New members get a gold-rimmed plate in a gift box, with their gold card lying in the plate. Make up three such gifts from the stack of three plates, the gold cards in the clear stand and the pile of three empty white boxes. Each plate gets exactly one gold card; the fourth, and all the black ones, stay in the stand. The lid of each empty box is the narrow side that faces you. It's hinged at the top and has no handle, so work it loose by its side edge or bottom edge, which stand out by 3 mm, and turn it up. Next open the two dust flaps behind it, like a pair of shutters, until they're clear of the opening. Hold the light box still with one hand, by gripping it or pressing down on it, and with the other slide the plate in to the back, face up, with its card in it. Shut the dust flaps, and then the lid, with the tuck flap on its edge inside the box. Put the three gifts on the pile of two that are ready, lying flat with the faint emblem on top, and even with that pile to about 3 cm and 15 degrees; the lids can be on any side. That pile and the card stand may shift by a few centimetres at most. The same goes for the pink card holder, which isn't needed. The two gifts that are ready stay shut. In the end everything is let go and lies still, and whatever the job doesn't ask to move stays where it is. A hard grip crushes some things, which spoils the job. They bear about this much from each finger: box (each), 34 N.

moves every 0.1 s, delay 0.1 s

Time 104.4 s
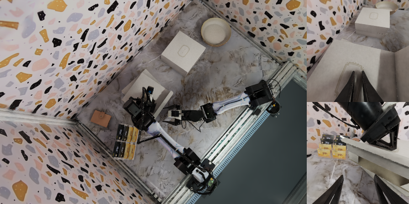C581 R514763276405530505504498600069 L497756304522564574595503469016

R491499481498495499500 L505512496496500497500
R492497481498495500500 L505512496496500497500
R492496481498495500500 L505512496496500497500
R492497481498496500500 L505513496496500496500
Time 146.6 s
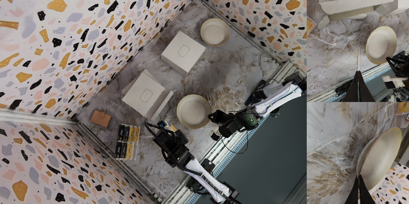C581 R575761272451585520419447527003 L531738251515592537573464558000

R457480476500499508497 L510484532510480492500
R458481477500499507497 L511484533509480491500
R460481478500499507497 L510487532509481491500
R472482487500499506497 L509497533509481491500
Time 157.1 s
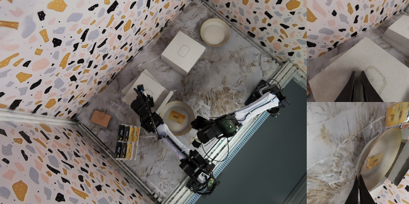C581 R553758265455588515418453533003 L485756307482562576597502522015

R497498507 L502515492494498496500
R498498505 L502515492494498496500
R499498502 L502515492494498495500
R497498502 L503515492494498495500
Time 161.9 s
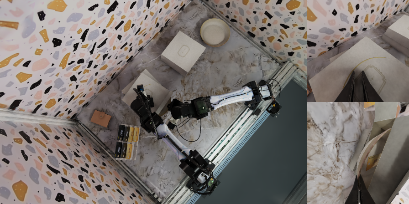C581 R521761289446581522424442530003 L485756306482563576597501523015

R497498502498499498497 L502513495495499497500
R495498503498499498497 L502513495496499497500
R494498504 L502514494495499497500
R494499504498499498497 L502513495496499497500
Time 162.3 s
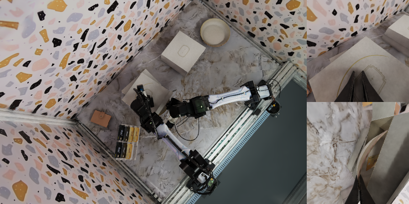C581 R519761291446582522424442529003 L485756306482563576597501523015

R497498502498499498497 L502514495495499497500
R499498501498499498497 L502514495496499497500
R502499499498498498497 L502513495496499497500
R502499498498498498497 L502513495496499497500
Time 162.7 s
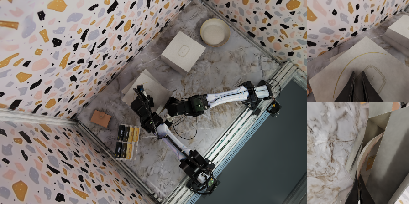C581 R518761292447582522424442529003 L485756306482563576597501523015

R502499498498498498497 L502513495496499497500
R502499498498499498497 L502513495496499497500
R502499498 L502513495495499497500
R502499498 L502514494495499497500
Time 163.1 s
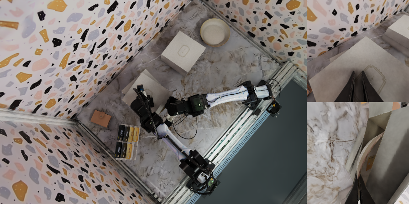C581 R518761292447582521423443529003 L485756306482563576597501523015

R502499498 L502513495496499497500
R501499498 L502513495496499497500
R501499498 L502513495496499497500
R501500498 L502514494495499497500
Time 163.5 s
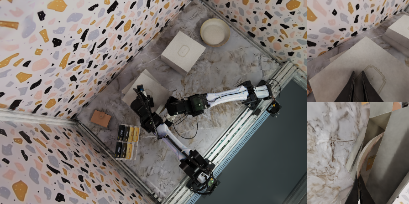C581 R518761292448583521422444529003 L485756306482563576597501523015

L502513495496499497500
L502513494496499497500
L502498495496499497500
L502484495496499497500
L502469495496499497500
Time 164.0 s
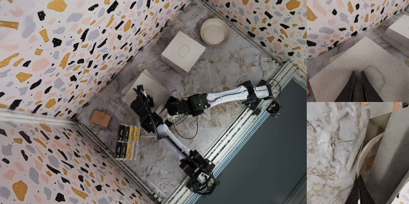C581 R519761292448583520422444529003 L485756305482566573597500524015

L501456498
L498442503
L494428510507501505500
L493434513510502507500
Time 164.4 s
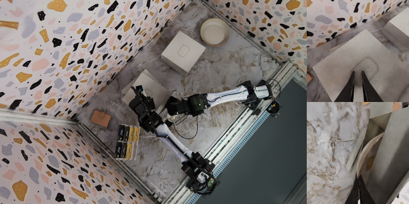C581 R519761292448583520422444529003 L487750301486575565596495526015

L492440502510502507500
L491447490510502507500
L490446488511502507500
L488437484514503510500
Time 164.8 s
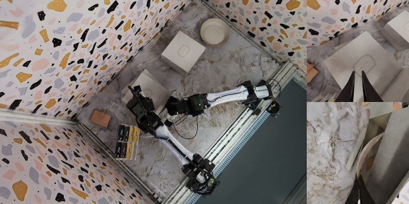C581 R518761292448583520423444530003 L485747294487579561595493529015

L491429482516505512500
L495427492518506514500
L496429491518507514500
R505493502 L497435488517507513500
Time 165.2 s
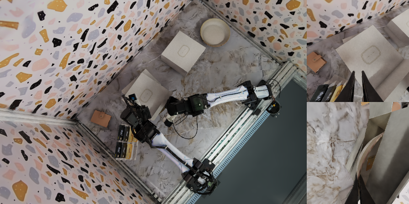C581 R518761292448583520423444530003 L482741285486578561595493531015

R508485505 L496439481515508512500
R512480506 L494440477515507512500
R518469509 L496441490515507513500
R524460514 L501445504515508514500
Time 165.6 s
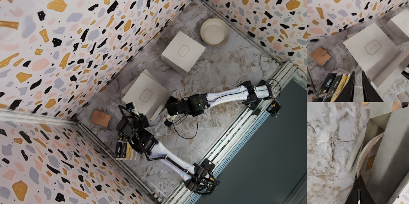C581 R519761292448583520422445530003 L479738273486578561594491532015

R529456524 L503449515515508514500
R531455535 L503451519515508514500
R525457536501501504497 L502451518515507514500
R521458539501501507497 L501450518515507514500
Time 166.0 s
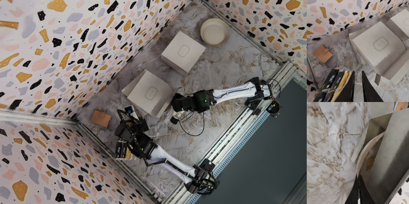C581 R530756298454587519419450530003 L480737272487577562595491531015

R518460538501500508497 L500453517514506513500
R515462532501499509497 L497463516512504511500
R513458533501499510497 L493475513509502509500
R513459535501499511497 L491487509505501506500
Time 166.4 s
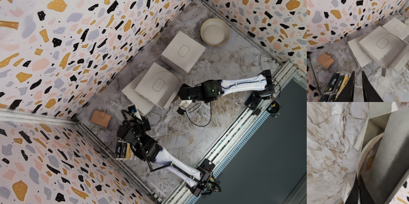C581 R538754308457588520418452532003 L482727275485570570597496525015

R511461532501499511497 L491494505503500504500
R513460535502499512497 L493497503
R512460536502499512497 L495503501
R509460532502498513497 L497505500
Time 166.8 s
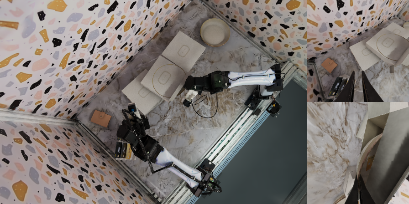C581 R546753318458589519417454533003 L480724277482566573597499524015

R509460534502498513497 L498506499
R510462535502498514497 L498506499
R508463531502498514497 L498506499
R508464533503498514497 L499506499
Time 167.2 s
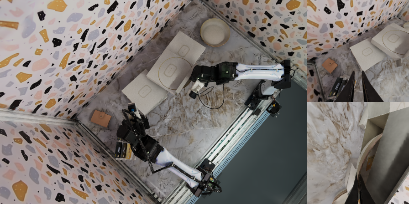C581 R555752329459589519418455534003 L480723277482566573597499524015

R508465535503497514497 L499506499
R505467531503497514497 L499506499
R508469534504497513497 L499506499
R508471535504497513497 L499505499
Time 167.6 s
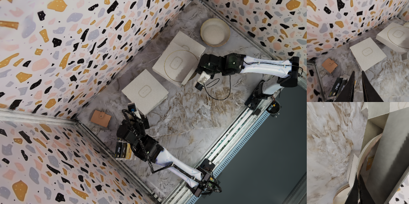C581 R562751339459589519418455536003 L480724277482566573597499524015

R506471531504496513497 L499504499
R507472533505497513497 L500503499
R507473534505496514497 L501502499
R505473531505496514497
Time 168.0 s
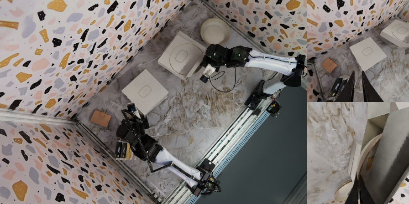C581 R570753348460589519418455537003 L480725277483566573597499524015

R504474531505496514497
R501474528505495514497
R499474524505495514497
R497474521505495513497
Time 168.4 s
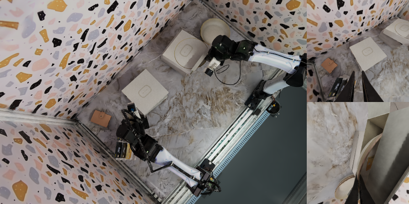C581 R577754357459589519419455538003 L480725277483567573597498524015

R493473515506495512497
R490477510505495512497
R489480507505496512497
R489482506505496512497
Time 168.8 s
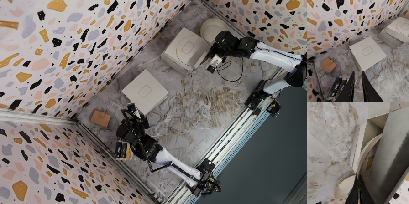C581 R578755360458589519419453537003 L480725277483567572597498524015

R489484507505497511497
R489484507505497511497
R490485507504497510497
R490485507504497510497
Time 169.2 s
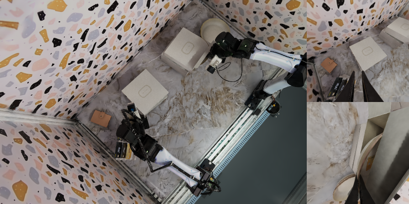C581 R578757360456588519420452536003 L480725277483567572597498525015

R491483507504497509497
R491482506504497509497
R492481505504497508497
R492481504504497508497
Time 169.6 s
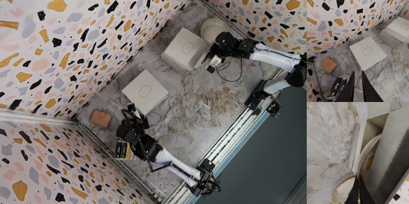C581 R578758361455587520421451535003 L480725277483567572597498525015

R492480504503498508497
R492480504503498508497
R492481504503498507497
R493484503503498506497
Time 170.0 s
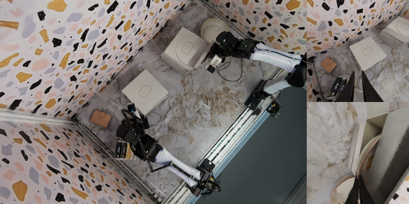C581 R578757361453586520421449534003 L480725277483567572597498525015

R492486503503499506497
R492487503502499505497
R493490503502500504497
R495493503501500503497
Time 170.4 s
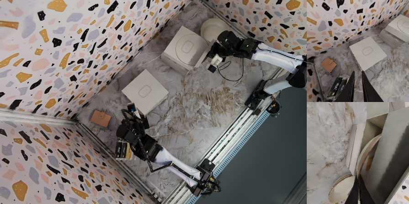C581 R577754361450584520422446532003 L480725277483567572597498525015

R496494502
R497495502
R497496502
R498497501
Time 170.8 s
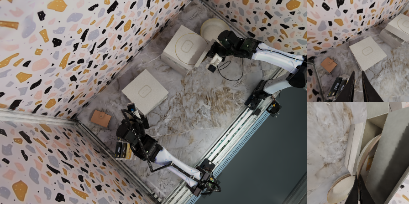C581 R576753362449583521423445532003 L480725277483567572597498525015

hold
hold
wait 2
R500506499500502500497 L509502512502502500500
R499511497500503500497 L518504524503505500500
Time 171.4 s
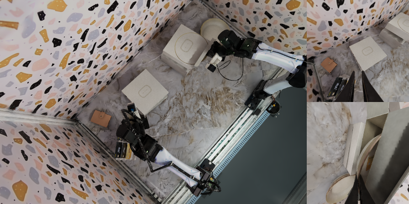C581 R576753362448583521423444532003 L480726277483567572597498525015

R499515496500504499497 L524505534505507501500
R501519496500504498497 L526502542508508502500
R503523495499504497497 L525499542509508503500
R504523496499503497497 L522496541511507503500
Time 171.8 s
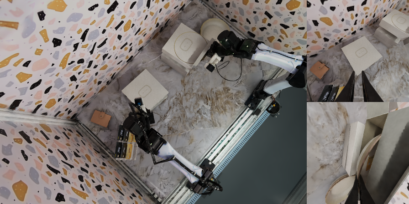C581 R574754362447582523426442534003 L490731286490567574598496517015

R504523497500502497497 L522494543511508503500
R504522497500502497497 L524494543512508502500
R504521498500501497497 L525494544512509502500
R504521497500501496497 L526498544512509501500
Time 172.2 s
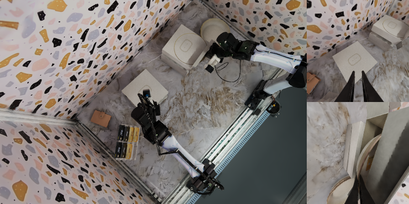C581 R575757362447582523426442535003 L497733298495562578600496509015

R504522497500501496497 L526499545512509500500
R504523497500501496497 L525501545511509500500
R504522497500501496497 L525504546510510499500
R505520497500501496497 L524510547509510499500
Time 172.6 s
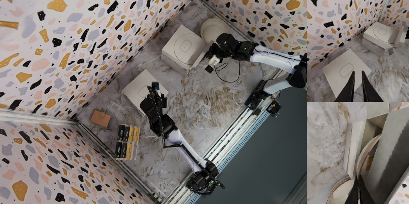C581 R575758362447581523427442535003 L507731309501555584600498501015

R504518497500501496497 L524516547508510498500
R504518497500501496497 L525515547509510498500
R505518497500501495497 L526512546509510499500
R505518497500501495497 L526510546510510499500
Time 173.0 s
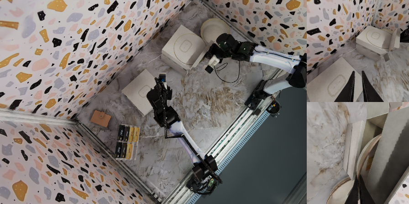C581 R574759362446581524427441534003 L515736320509551586600497492015

R505516497499501495497 L526509546510510499500
R504512498499501496497 L526507547510510499500
R502508500 L524503545510509499500
R501506500 L517498536510507500500
